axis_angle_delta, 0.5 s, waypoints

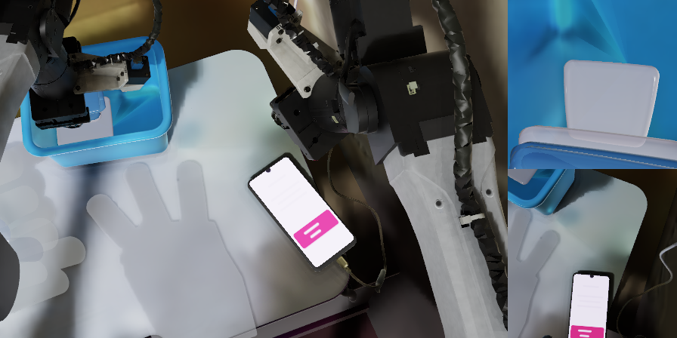R 306 -201 263, 47 22 -86, 44 -90 1, 45. L 476 51 83, 16 -1 -99, -98 9 -16, 62. Camera 22 -67 878, 34 -11 -93, -27 -96 1

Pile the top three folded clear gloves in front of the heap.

right position: 0.0 0.0 0.0; rotation: 0.97 -0.05 -0.24 0.2; gripper: 4.5
left position: -0.2 -0.2 -0.4; rotation: -0.40 0.90 0.16 0.4; gripper: 5.6
